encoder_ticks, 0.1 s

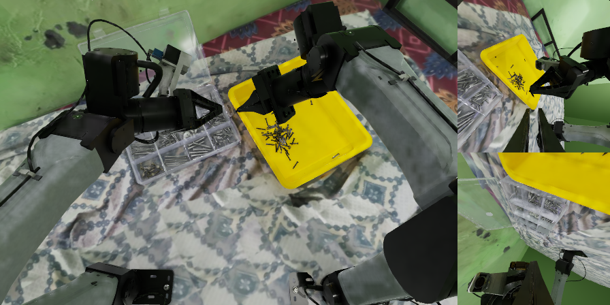R joints 13 105 91 -59 -46 71, 356 -22 179, 2 74 -67, -77 -42 -49, 2. L joints -11 82 57 -17 50 -29, 335 36 206, 33 -84 -43, -28 -52 81, 14. Camera 93 1 622, 35 1 -94, 2 -100 -1
2197,3247,3078,1375,1524,2854,2,1926,2978,2697,1855,2614,1714,14

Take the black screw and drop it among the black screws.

2198,3244,3089,1370,1516,2853,0,1926,2978,2697,1855,2614,1714,14
